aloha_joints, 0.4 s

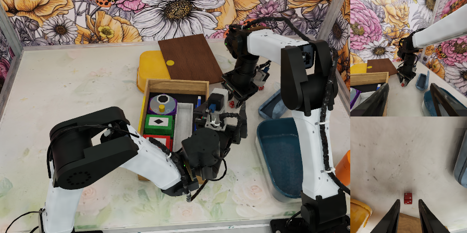R joints 13 132 106 -65 -6 75, 422 -184 26, -5 9 -99, -88 -48 0, 37. L joints -73 112 51 69 -49 -4, 259 -112 211, 91 -40 8, -41 -90 17, 77. Camera -240 47 813, 61 -4 -79, -6 -100 0
[-1.280, 1.963, 0.894, 1.199, -0.859, -0.071, 0.83, 0.235, 2.304, 1.850, -1.135, -0.110, 1.304, 0.40]

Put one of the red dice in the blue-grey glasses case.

[-1.280, 1.963, 0.894, 1.199, -0.859, -0.071, 0.84, 0.243, 2.318, 1.824, -1.088, -0.110, 1.319, 0.39]
